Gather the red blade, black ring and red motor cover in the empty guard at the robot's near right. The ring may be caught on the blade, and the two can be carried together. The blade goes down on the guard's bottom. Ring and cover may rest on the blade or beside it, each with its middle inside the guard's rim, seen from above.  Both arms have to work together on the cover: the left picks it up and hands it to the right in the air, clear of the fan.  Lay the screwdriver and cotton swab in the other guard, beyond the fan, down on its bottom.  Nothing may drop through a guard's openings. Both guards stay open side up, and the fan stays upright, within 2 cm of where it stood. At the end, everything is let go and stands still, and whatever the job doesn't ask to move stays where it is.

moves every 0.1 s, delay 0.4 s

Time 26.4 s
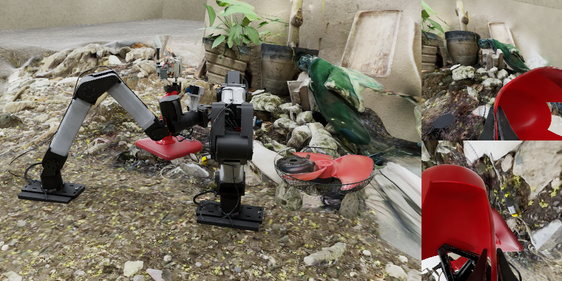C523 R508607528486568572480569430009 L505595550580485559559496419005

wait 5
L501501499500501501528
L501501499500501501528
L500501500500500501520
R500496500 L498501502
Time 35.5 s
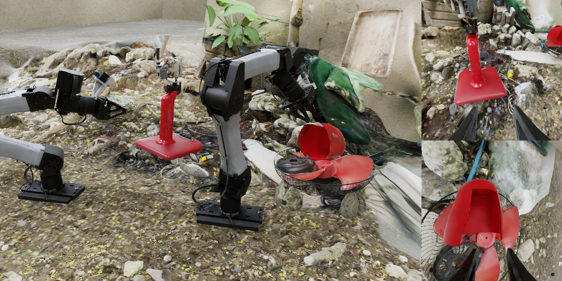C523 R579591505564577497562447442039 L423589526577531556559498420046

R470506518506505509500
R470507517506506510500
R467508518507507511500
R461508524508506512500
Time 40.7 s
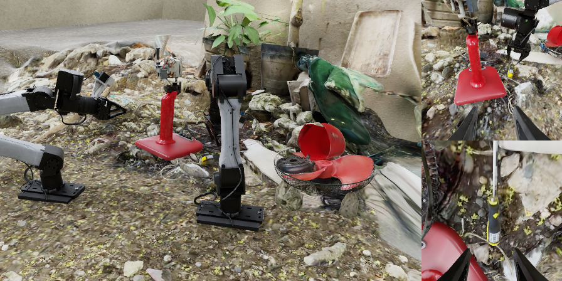C523 R503631548496600507537508407056 L423589526577531556559498420046

R500517501
R500532500
R499543499
R499534502
R499527507503500500500
R498523510505500500500
R498524508504500500500
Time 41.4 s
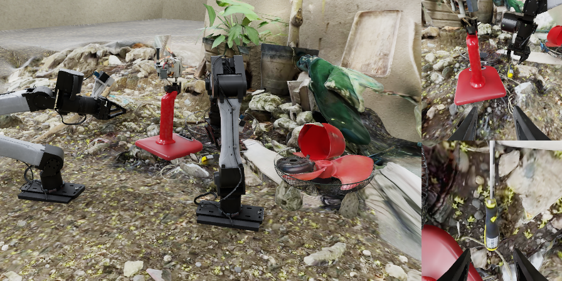C523 R503636547496600506537507407056 L423589526577531556559498420046

R498525505
R498516505
R499508504
R499504503502500500460
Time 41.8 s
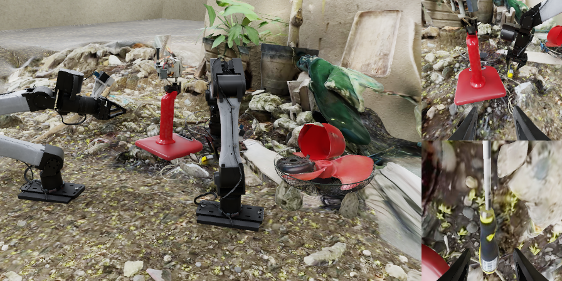C523 R503645547496600506537507407056 L423589526577531556559498420046

R499503501502500500460
R499503500501500500463
R499503499500500500473
R499503498500500500473
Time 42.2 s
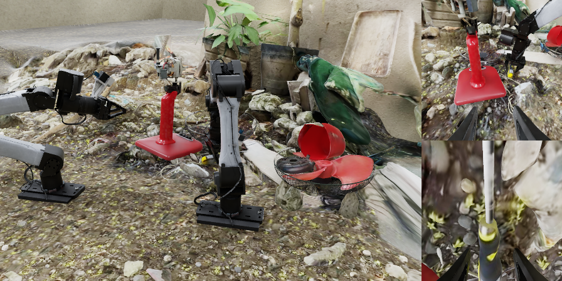C523 R503650548496600507537508407046 L423589526577531556559498420046

R499503498500500500473
R500492496
R500481496
R500462497503505501490
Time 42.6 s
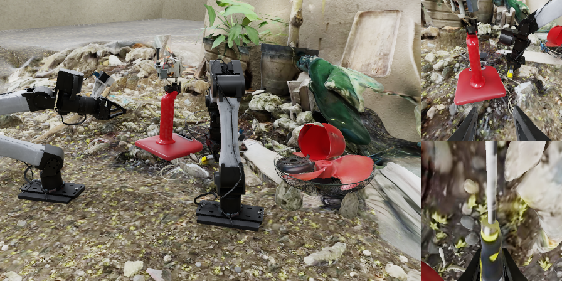C523 R503650548496600507537508407027 L423589526577531556559498420046

R500444497507509501490
R499433502513514503490
R499432508518517503490
R499440509518518504490
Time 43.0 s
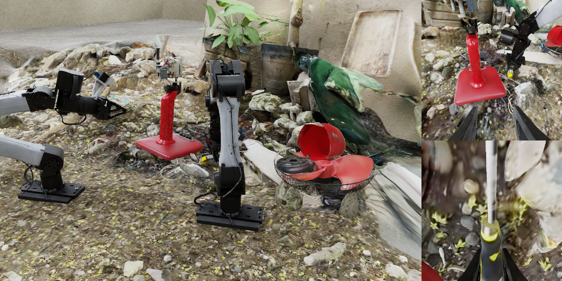C523 R503650548496600507536508407027 L423589526577531556559498420046

R499448508516519504490
R500462507512514502490
R501473506508509501490
R501481506506505500490
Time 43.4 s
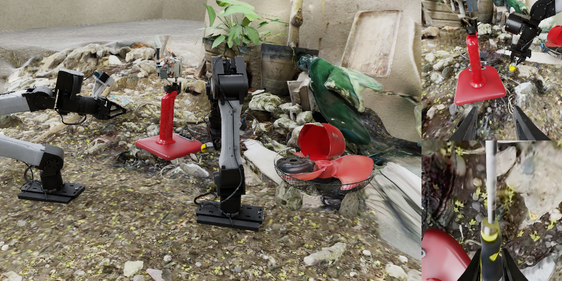C523 R503634547495598518525519405027 L423589526577531556559498420046

R502483506505503499490
R502483506505502499490
R502483506505501499490
R501484507506501499490
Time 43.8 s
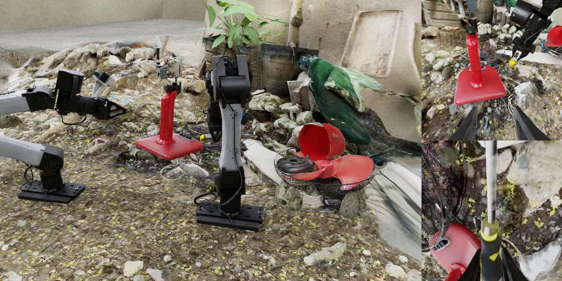C523 R502627547494597525513526404027 L423589526577531556559498420046

R500486506505500499490
R500492504503500499490
R500498502
hold
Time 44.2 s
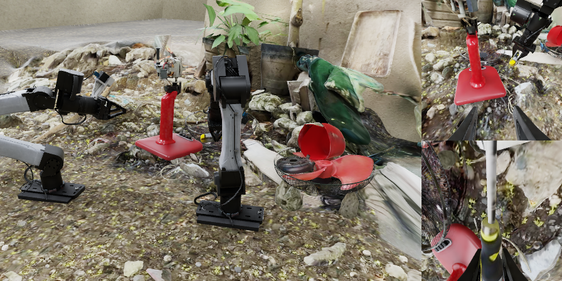C523 R502626547495596526511527404027 L423589526577531556559498420046

R500502500
R500502500
R500502500
hold
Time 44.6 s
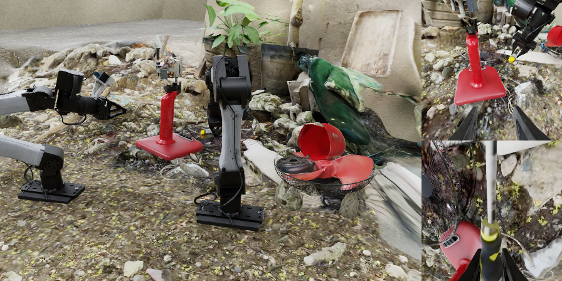C523 R502623549496595530511530405027 L423589526577531556559498420046

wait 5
R499502510499501501490
R499503520
R499503534499502502490
R500504541499503502490
R500503539498503503490
R500504538498503503490
R501504537497503503490
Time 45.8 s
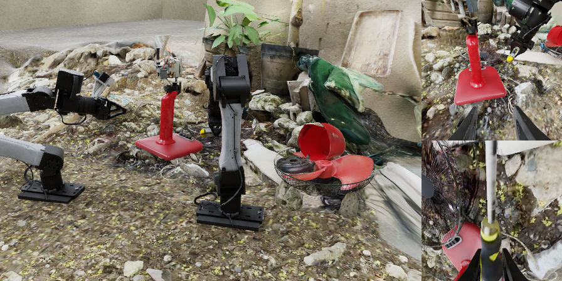C523 R502623552496595530511530405027 L423589526577531556559498420046

R501505536496503503490
R501510536496503504490
R501514535496503504490
R502516530495503504490
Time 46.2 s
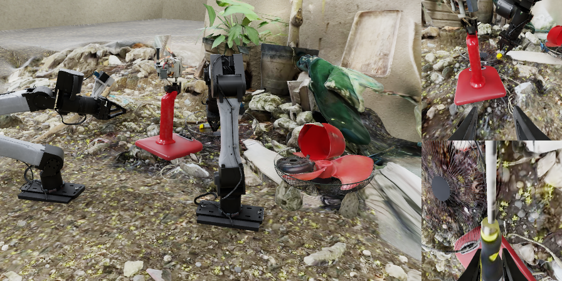C523 R501623567496595530509531405027 L423589526577531556559498420046

R502523528495503503490
R502529525496503503490
R502529519496502503490
R502531514496502503490
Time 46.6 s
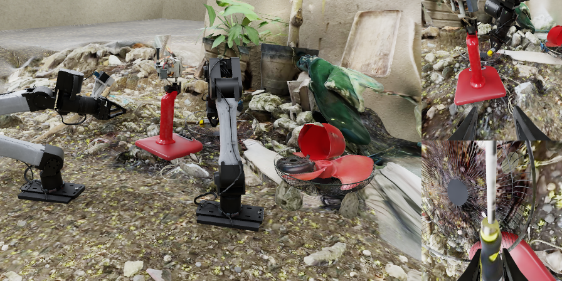C523 R500625581495595530506530405027 L423589526577531556559498420046

R503527512498501502490
R503523512
R502520512
R503517511
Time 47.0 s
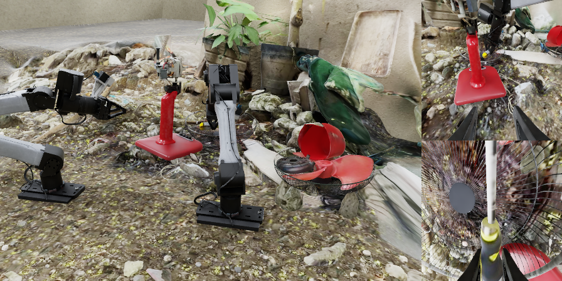C523 R500633589495596527504527404027 L423589526577531556559498420046

R503516509
R503514507
R503515505
R503517503
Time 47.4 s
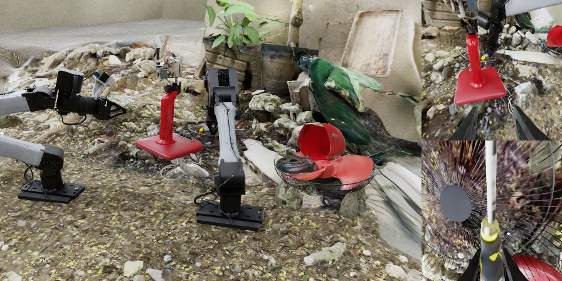C523 R500639591495597526504526403027 L423589526577531556559498420046

R504519502
R504522499498501502490
R504521498497501502490
R504518497497501502490
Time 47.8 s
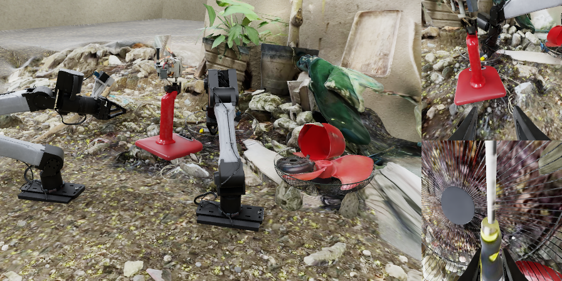C523 R500640593495596528504528404027 L423589526577531556559498420046

R504514498497501502490
R504513498497501502490
R504513497497501502490
R503513498497501502490
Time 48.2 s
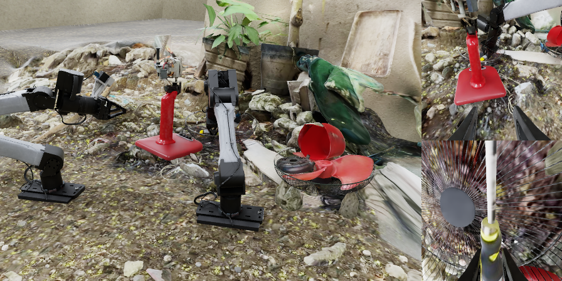C523 R500642594495596528504529404027 L423589526577531556559498420046

R503511498498501502490
R501507498
R499503498
R499503498
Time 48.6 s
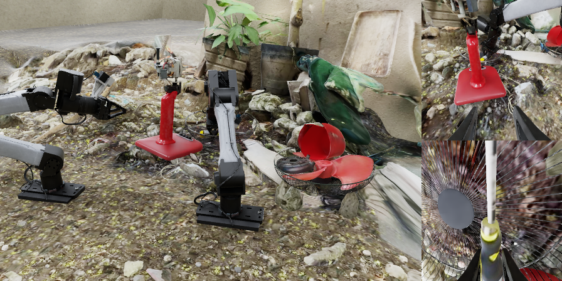C523 R500643594494596528504528404027 L423589526577531556559498420046

R499502498
R500502499
R501502499
R502502499
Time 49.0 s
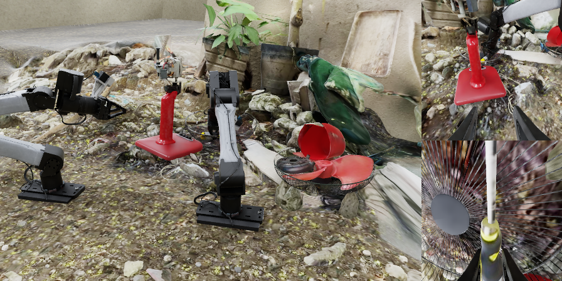C523 R501645594492596527502527404027 L423589526577531556559498420046

R502502499
R502501499
R502501499
R502501499
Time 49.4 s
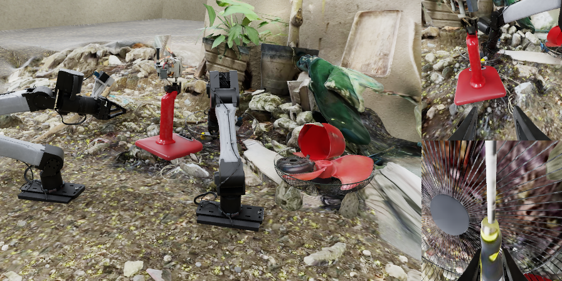C523 R501645594492596527502527404027 L423589526577531556559498420046

R502501499499500498517
R502501499499500498517
R502501499499500499515
hold
R497500499
R497499499
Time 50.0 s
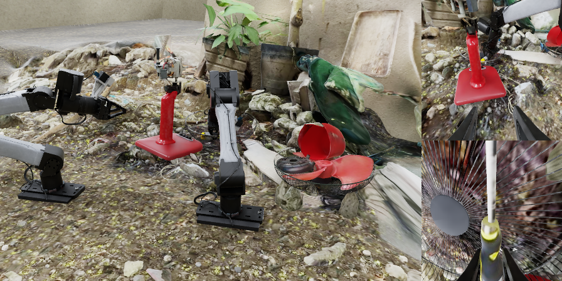C523 R501646594493596527502527404035 L423589526577531556559498420046

R498488496
R498477493
R499457487
R499436483
R496432474502498502493
R493434466503497503493
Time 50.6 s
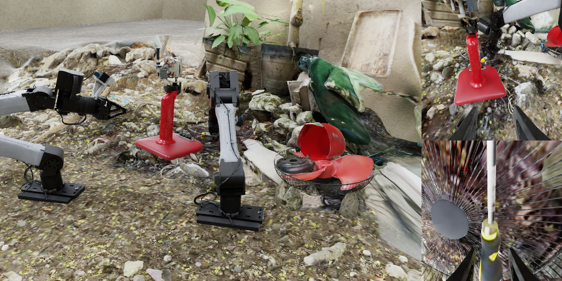C523 R502646593495596526502526404043 L423589526577531556559498420046

R491446460502496503500
R488466454499495504491
R485480454497494504491
R482486453497493504495
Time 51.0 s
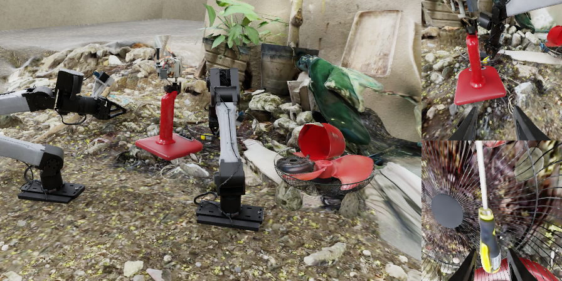C523 R502637588495597522502522403039 L423589526577531556559498420046

R485484469500494504500
R484490473502494504492
R484496476503494504492
R483503474502494504500
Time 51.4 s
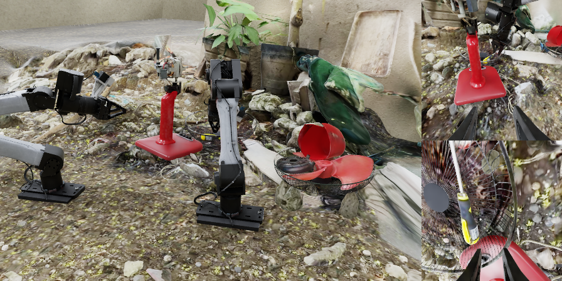C523 R501630573493598518504518402028 L423589526577531556559498420046

R485497484504495504500
R488497498506496503500
R490497507508497503500
R491500508507498503500
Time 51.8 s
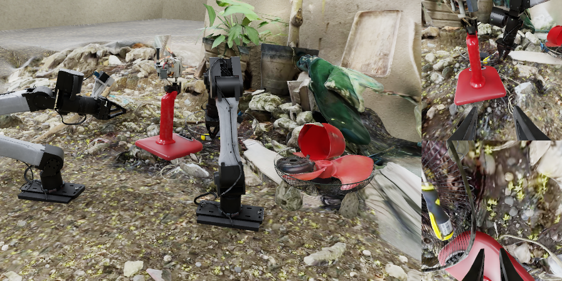C523 R498633562491599511507512401021 L423589526577531556559498420046

R491501506506498503500
R491500506505498503500
R491501505505498502500
R491501504504498502500
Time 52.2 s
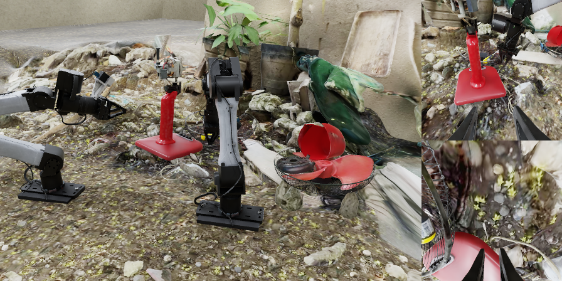C523 R496637559489599511509512401021 L423589526577531556559498420046

R492503503503498502500
R493504504503499502500
R494503503502499502500
R494502502
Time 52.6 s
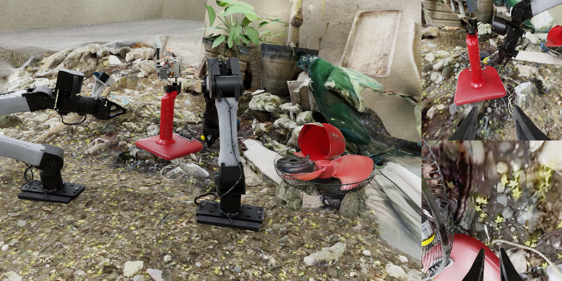C523 R495639560489599513509514401021 L423589526577531556559498420046

R494500501
R494499501
R494498500
R494498500
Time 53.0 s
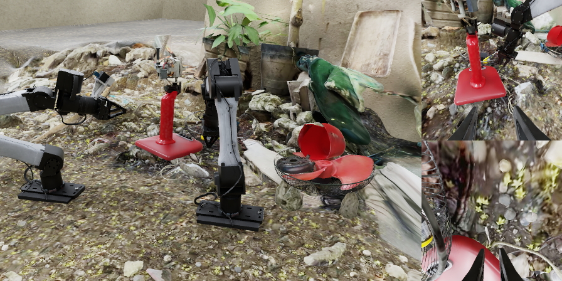C523 R495640560489598514509515402021 L423589526577531556559498420046

R496498500
R498497501
R500497500
R500498500
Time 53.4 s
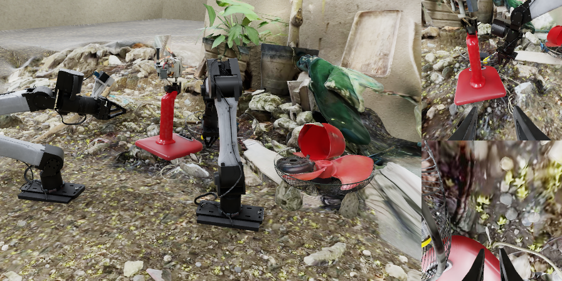C523 R494641561488598514510515402021 L423589526577531556559498420046

R500498500
R500497501
R500497501
R500497501
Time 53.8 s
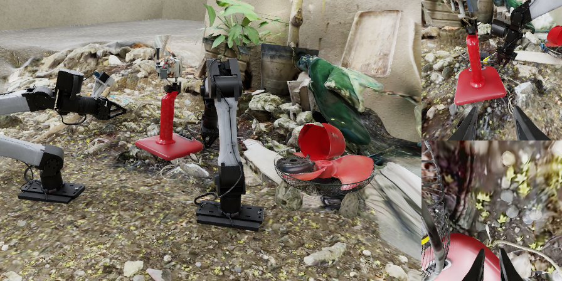C523 R493641561487598514510516402021 L423589526577531556559498420046

R500497501
R500497501
R500497501
R499505503
R497513504
R496522505
R496530505
R497533504
R498532503
R498528502
R498524502
R499520501
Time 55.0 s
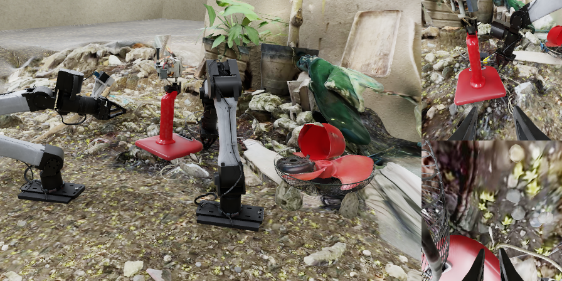C523 R492644562486598517511518402021 L423589526577531556559498420046

R500517499
R500517498
R500517498
R500517498498500499495
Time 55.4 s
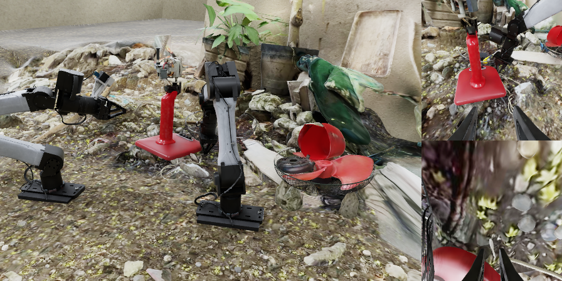C523 R492649563486598517511518402021 L423589526577531556559498420046

R500516498498500500495
R498512498498500500492
R498508499498499501493
R498507500499499501494
R498507501499499501495
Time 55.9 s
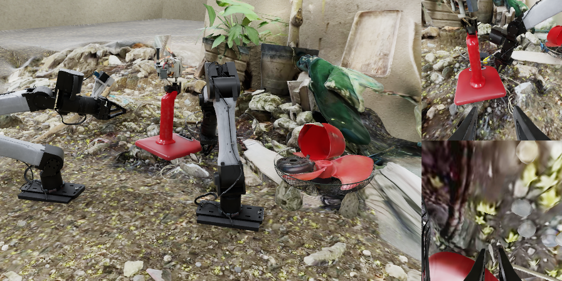C523 R492650563488598517510518402017 L423589526577531556559498420046

R498507502500500501495
R498506503500500501495
R498506503
R498506504
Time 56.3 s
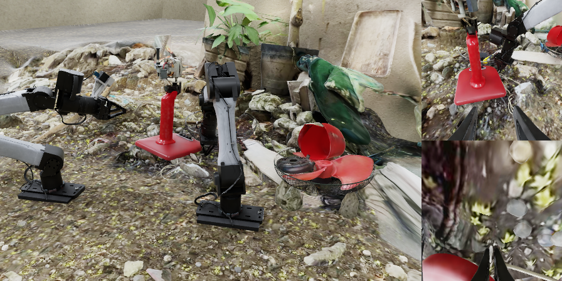C523 R492651562488598515510516402006 L423589526577531556559498420046

R498506504
R498506504501499501506
R498506504
R499501503
R499495502
R507492500
R514489499
R521479496
R526469493
R524450491504498500500
R517432490508495501500
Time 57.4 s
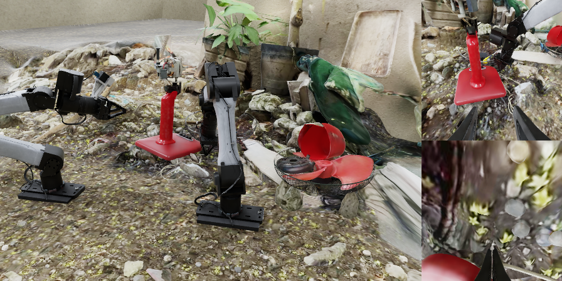C523 R492651562488598515510516402003 L423589526577531556559498420046

R509424492513492502500
R507422495516490502500
R506444497512493501500
R505466497506495500500
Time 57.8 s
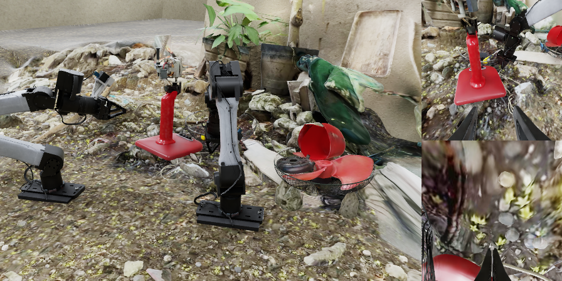C523 R498646561487598515511516402003 L423589526577531556559498420046

R504481497503497500500
R505484498
R505484500
R505484500
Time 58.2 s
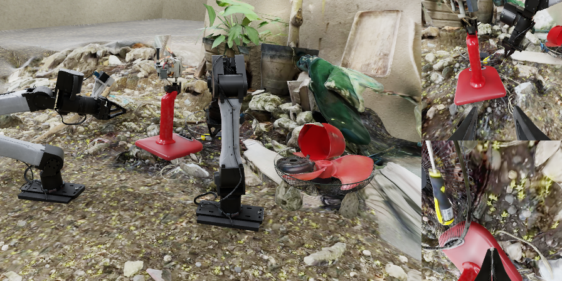C523 R499629559484595525517528406003 L423589526577531556559498420046

R505484501
R503485501503500500500
R501489501
R500496500
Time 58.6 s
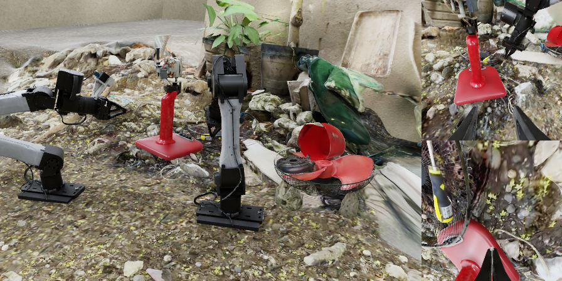C523 R499629559483595524519527406003 L423589526577531556559498420046

hold
R500502500
R500502500
R500502500
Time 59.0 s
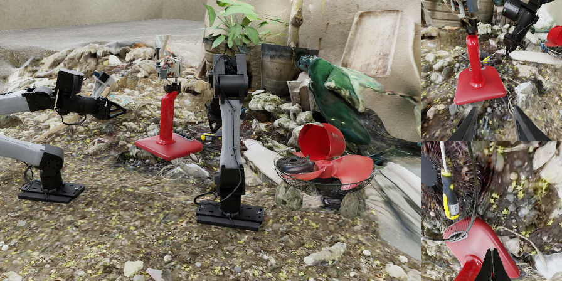C523 R500625559483595527519530407003 L423589526577531556559498420046

hold
R500502500
R500502500
hold
R500502500
hold
R505501511501501501500
R509501523502503502500
R514500536503504502500
R516501542503504503500
R516502544503504503500
R510502530502502502500
R509503529502502502500
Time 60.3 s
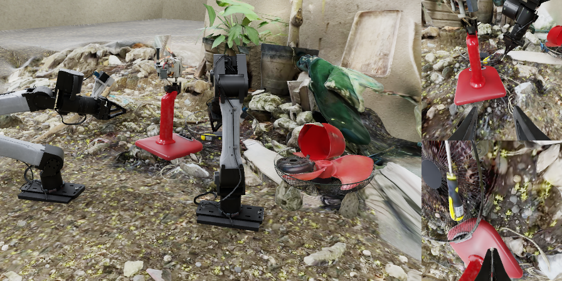C523 R502624562483594529516532407003 L423589526577531556559498420046

R510503531502502503500
R514502540503503504500
R512505530501503503500
R510511528500502503500
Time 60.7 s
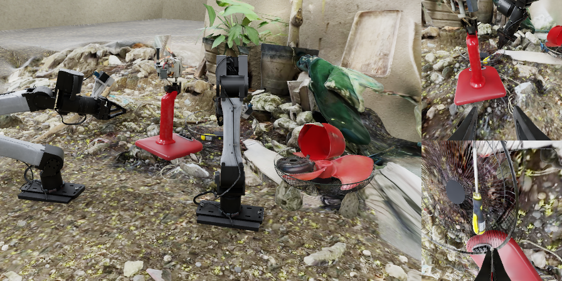C523 R507623575482593533511536407003 L423589526577531556559498420046

R508515529500502503500
R509517536501503503500
R509526535500503503500
R507533532499502502500
